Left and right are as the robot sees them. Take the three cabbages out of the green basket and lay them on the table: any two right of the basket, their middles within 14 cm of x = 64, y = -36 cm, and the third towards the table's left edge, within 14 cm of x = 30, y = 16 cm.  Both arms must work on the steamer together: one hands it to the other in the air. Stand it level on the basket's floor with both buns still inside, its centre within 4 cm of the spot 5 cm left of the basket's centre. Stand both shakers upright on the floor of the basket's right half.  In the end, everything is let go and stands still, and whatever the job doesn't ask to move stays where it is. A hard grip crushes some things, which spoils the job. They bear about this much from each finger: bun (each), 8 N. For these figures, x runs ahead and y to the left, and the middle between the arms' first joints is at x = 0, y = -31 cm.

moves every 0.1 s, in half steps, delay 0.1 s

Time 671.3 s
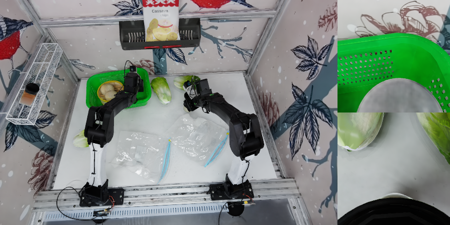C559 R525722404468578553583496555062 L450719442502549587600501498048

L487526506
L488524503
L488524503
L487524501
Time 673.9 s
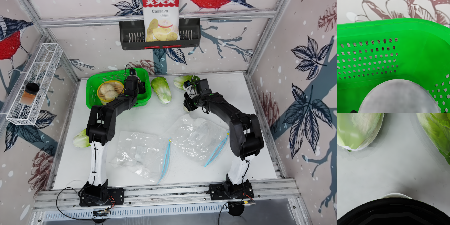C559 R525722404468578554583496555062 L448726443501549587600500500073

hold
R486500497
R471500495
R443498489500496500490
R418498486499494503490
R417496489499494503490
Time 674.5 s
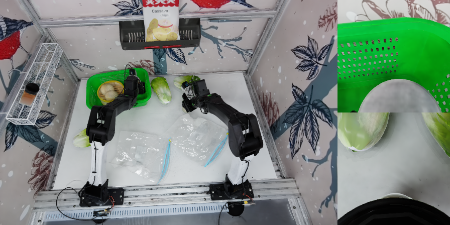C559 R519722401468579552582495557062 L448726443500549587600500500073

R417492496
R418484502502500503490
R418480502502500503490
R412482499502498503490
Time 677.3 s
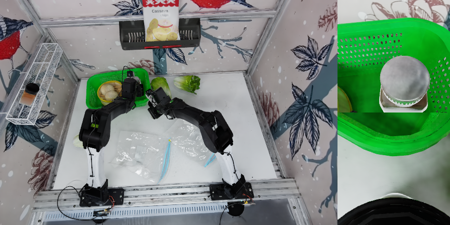C559 R476728396462578549576497565062 L447718434500549587600500500073

R501496502500498500522 L502506499
R505504497 L502510499
R507506493495498496500 L500508500
R507506493495498496500 L501506502
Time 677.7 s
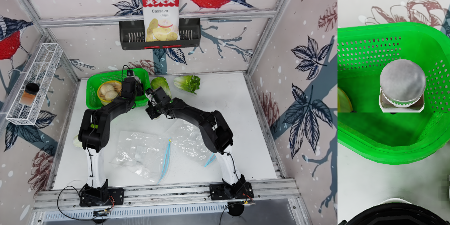C559 R475727398460576551576497565085 L447717433500549587600500500073

R508506495495500496500 L501504502
R508506495 L501504502
R507504496
R503504498
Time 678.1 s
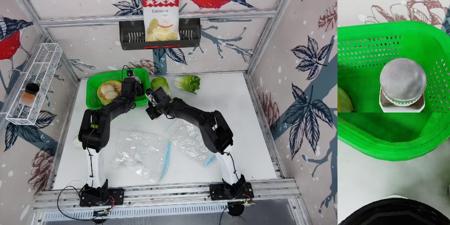C559 R476728397461578549576497565085 L447718433500549587600500500073

hold
hold
hold
hold
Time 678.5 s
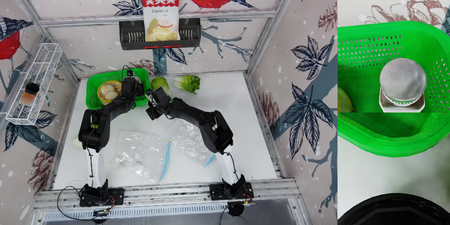C559 R476728396462578549576497565085 L447718433500549587600500500073

R502492496 L506494491497502499500
R506484491 L513484480493504500500
R514462481 L528464451483510499506
R523442473 L541438426476516499506
R535432466 L548418415475518497507
R546434461501502502500 L548418415477518498500
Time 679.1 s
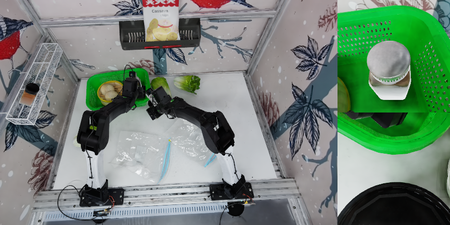C559 R478722395461578549576497565085 L453714425506558581600500493080

R549454457 L541438419476516499500
R562472456496506498500 L539464416471516502500
R575480457495510496500 L537476412468516502500
R583482459495512496500 L538474411471514502500
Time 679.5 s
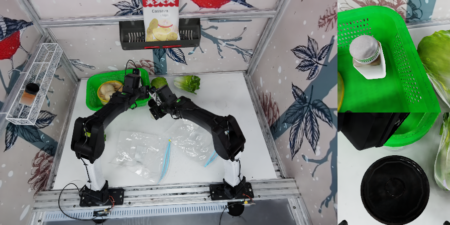C559 R485715388461578550576497564085 L460706415513567573599499484082

R590476466499516498506 L540474410473514503505
R592474470500518500506 L540476410473514503500
R594476473497518499500 L538482411474514505500
R596478479497520499500 L535494414475512506500
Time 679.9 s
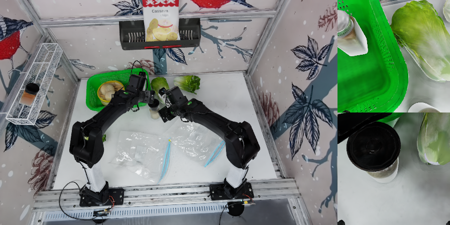C559 R498709383464578552580497560090 L468704403517576562597498475086

R597480481497520499500 L532504416477512508500
R596484479496520498500 L530510421478510507500
R568494480496516498500 L517504444486506504500
R560496483496514498500 L506500461489502502500
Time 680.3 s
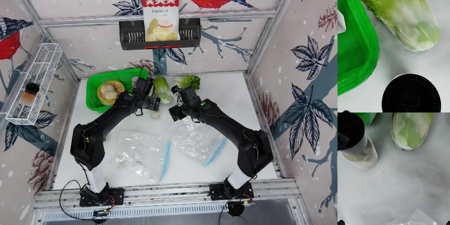C559 R510704382468577555584497553090 L475707393519583553595499469086

R556500483496512498500 L498496471494500502500
R561502485493514497500 L497496473
R558498487496512498500 L498496475497500502500
R545500485497510499500 L498498475
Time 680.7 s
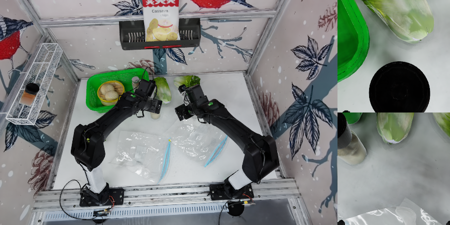C559 R519702381472577557588497548090 L477707390519585550594498467086

R535504485496508498500 L495500477495500503500
R529508486496506498500 L493500481
R529508489496506498500 L489498483
R529506489497506499500 L491498487
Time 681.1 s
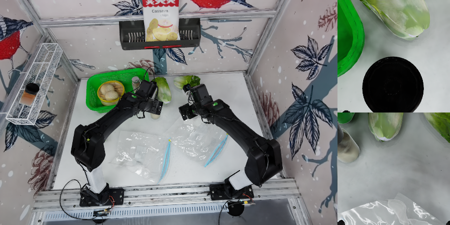C559 R522701381473577557589497546090 L477708388519585549594498467086

R530504488497506499500 L491496487
R527504487497506499500 L492496488
R521506489 L492496488
R517510489 L493496493
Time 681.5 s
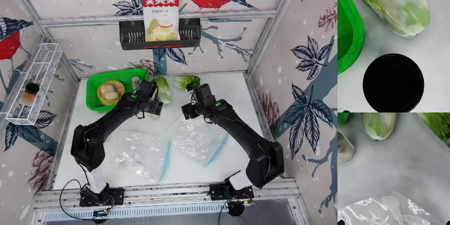C559 R525699381475577558590497543090 L477708387519586548594498467086

R512512490 L495500496
R510512489 L497502499
R510512489 L497504499
R508512490 L498504501
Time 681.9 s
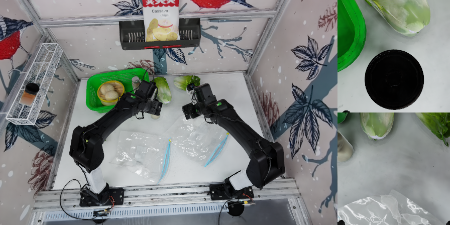C559 R526700380475578558590496543090 L476707387518586548594498467086

R507508493 L498502501
R502504496
hold
hold
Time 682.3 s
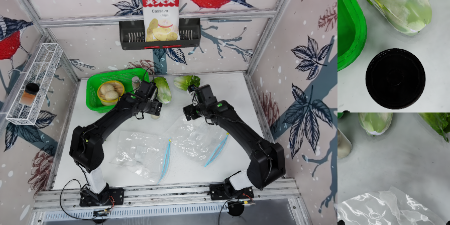C559 R527701379476578557590496543090 L476708387518586548594499467086

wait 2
L500508504
L501514509
L504530517
L506544527
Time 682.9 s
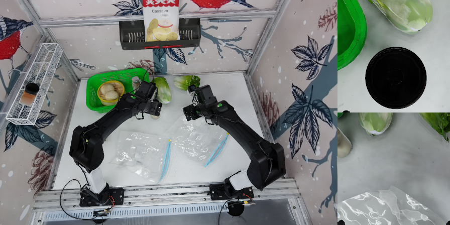C559 R527701379476578557590496543090 L476708387518586548594499467086

L507560536
L509576540
L510580541
L507574541
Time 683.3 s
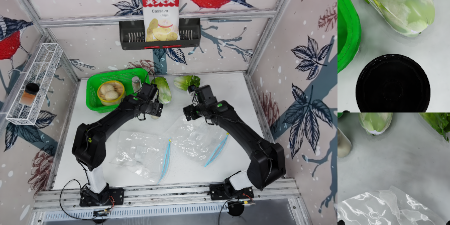C559 R527701379476578557590496543090 L477714389518586548594499467086

L507562541
L508556538
L506550532
L506544527
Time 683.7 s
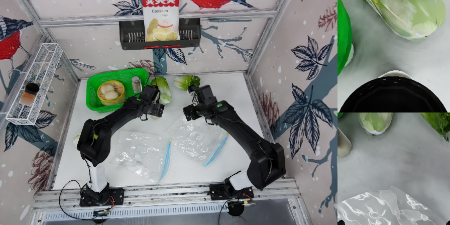C559 R527701379476578557590496543090 L478722393517586549595499468086

L503534519
L501528516
L500524514
L500526512
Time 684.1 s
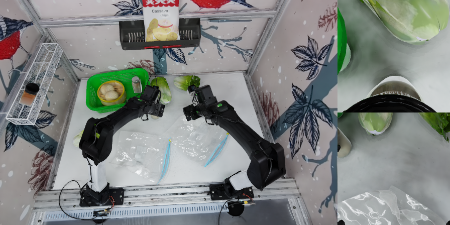C559 R527701379476578557590496543090 L479723395518585549595499468086

L499526510
L499526510
L498524508497502499460
L500514504499502498460
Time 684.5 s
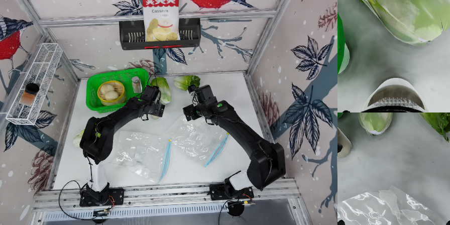C559 R527701379476578557590496543090 L478726396518586548595499467069

L502502503502502499460
L503502501502500499460
L501502502502500499460
L501502502500500500460
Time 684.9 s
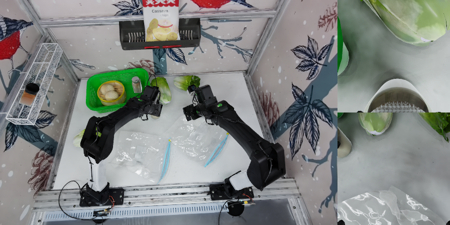C559 R527701379476578557590496543090 L478726396518585549594499467062

L499494498
L499488498
L498466497500498500490
L497446495500496500490
L492414491500488500490
L491384489502480496490
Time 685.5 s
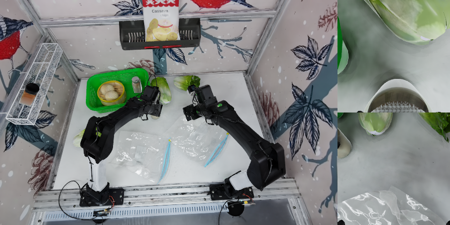C559 R527701379476578557590496543090 L478726395517587547594499467062

L487358494508474495490
L481342500515468493490
L480348499517470494490
L483360496517474494490
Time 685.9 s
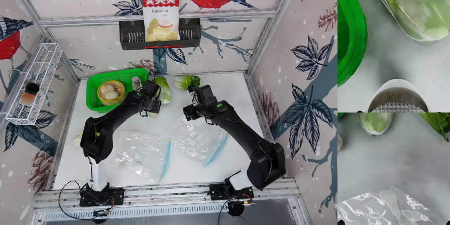C559 R527701379476578557590497543090 L476718395512589545597499477062

L488386496517482494490
L492406495516488495490
L495416496516492495490
L499416498517494494490
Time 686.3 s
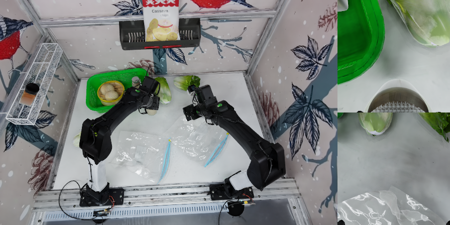C559 R527701379476578557590497543090 L474712394508589545599499484062

L502414503520496494490
L503412505520496494490
L503416505520498494490
L502434506516498495490
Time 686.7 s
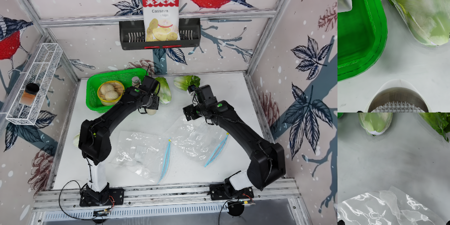C559 R527701379476578557590497543090 L474706394509587549599498485062

L499468503508498497490
hold
L500520500
L500522500
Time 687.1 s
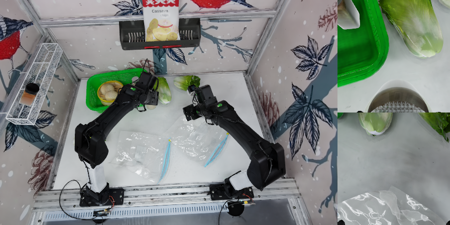C559 R527701379476578557590497543090 L474699394510584554599497486062

L501522502
L501520502
L501520502
L501520502
L501518502
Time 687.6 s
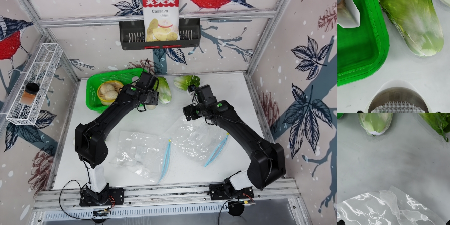C559 R527701379476578557590497543090 L474699394510584553599497486062

L501512502
L500504500
hold
hold
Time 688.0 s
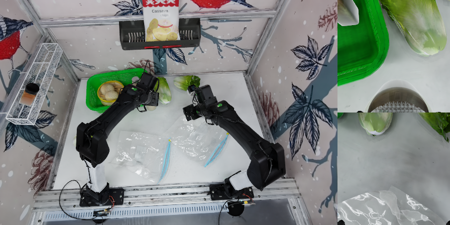C559 R527701379476578557590497543090 L474701395509585552599498486062

hold
L493486504502496499490
L488474508501492497490
L465450527502482496490
L446430546505470497490
L427438564505466497490
L416462566504464500490
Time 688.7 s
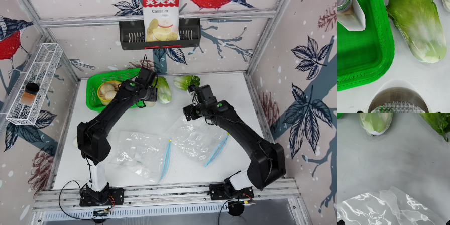C559 R527701379476578557590497543090 L470693401507583556600495495062

L416488558499466503490
L422510557495470503490
L431512559497472502490
L429510560501474502490
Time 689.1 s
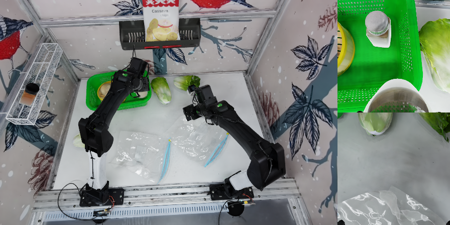C559 R527701379476578557590497543090 L458694412499583555599495511062

L447502539501480502490
L448510538501482502490
L449520540501482502490
L457520537501484502490
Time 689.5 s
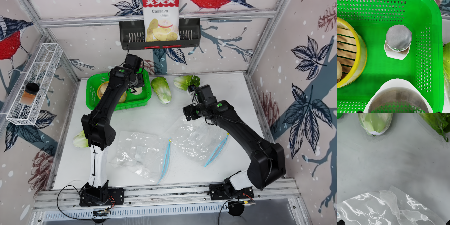C559 R527701379476578557590497543090 L451697419494583555598495519062

L462542529497486502490
L472556520495488503490
L485566514495492503490
L490574511498494504490
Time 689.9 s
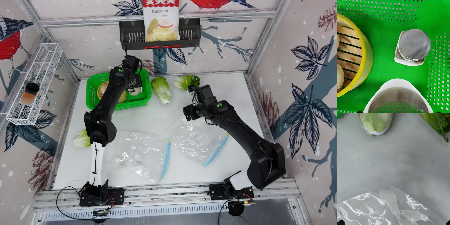C559 R527701379476578557590497543090 L447706422491586551597496524062

L490560511
L493550512
L494528516507496500490
L495522518510496501490
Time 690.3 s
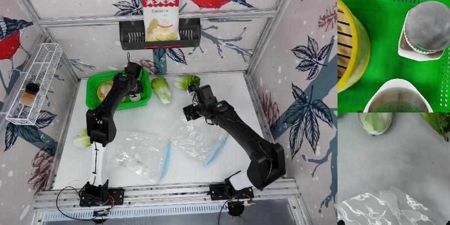C559 R527701379476578557590497543090 L446718422490588547597499524062

L493514514508496502490
L494510513508496502490
L493506512507496500490
L492506510507496500490
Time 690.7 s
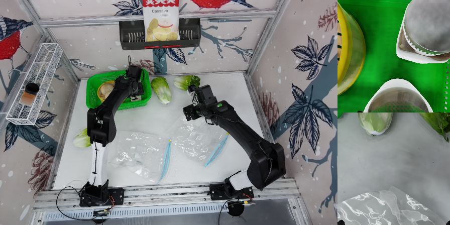C559 R527701379476578557590497543090 L447722422490587548597498524062

L491508508506496501490
L492506505506496501490
L491498508506496501490
L492500505506496501490
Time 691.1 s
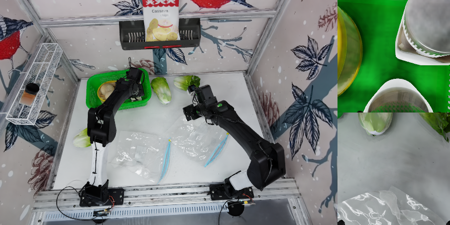C559 R527701379476578557590497543090 L447725423490586549597497524062

L491504501
L490504499
L491504496
L491504494
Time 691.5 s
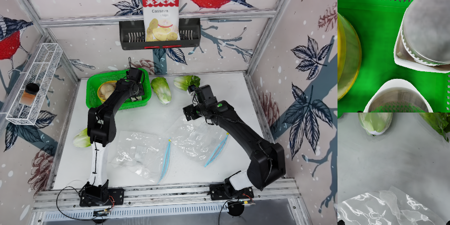C559 R527701379476578557590497543090 L447725424489585551597497525062

L490504492
L491504494
L490504492
L493504493497498502525
L493504493497498502525
L493504493496498500523
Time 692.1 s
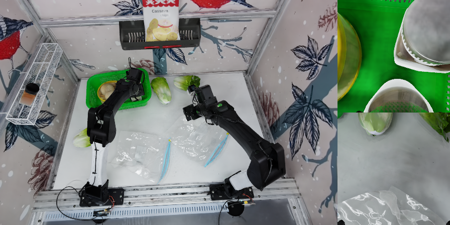C559 R527701379476578557590497543090 L447725424489585552597497525074

L493504493
L496504493
L498504494
L500502493
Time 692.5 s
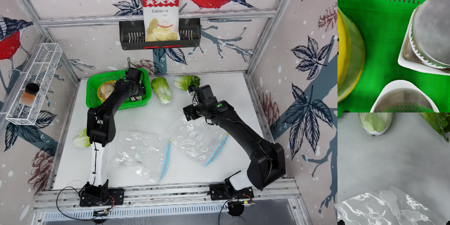C559 R527701379476578557590497543090 L445725424489585551596497526086

L501502494
hold
hold
hold
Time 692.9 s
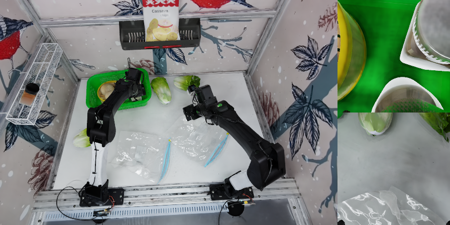C559 R527701379476578557590497543090 L445725423488586550596498526086

L504498502
L504498502
L504498502
L504498502
L504498502
L504498502
L504498502
L504498502
L502498503
L502490499
L504482495
L506464484
L507444477
L508422464
L514402458
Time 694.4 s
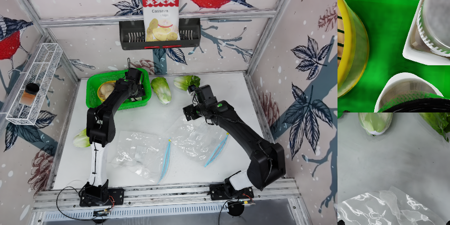C559 R527701379476578557590497543090 L445723421488587548596499526086

L508396442506498498505
L498402430503496498505
L479428433500494500505
L465460442497492502500
